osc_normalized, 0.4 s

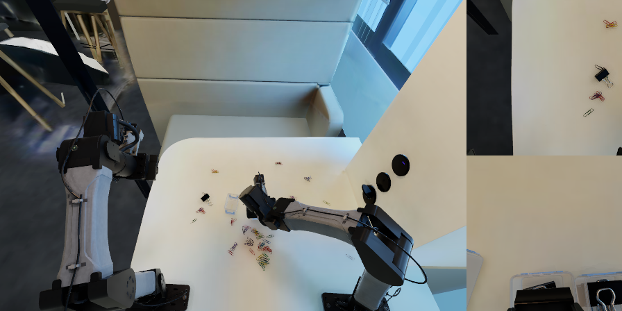R 314 -5 76, 64 10 -76, 14 -99 -1, 32. L 276 357 316, 47 0 -88, 2 -100 1, 92. Camera -87 72 846, 63 2 -78, 5 -100 1

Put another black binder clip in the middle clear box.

[-0.004, -0.001, -0.001, 0.000, 0.000, 0.000, 0.38, 0.000, 0.000, 0.000, 0.000, 0.000, 0.000, -1.00]
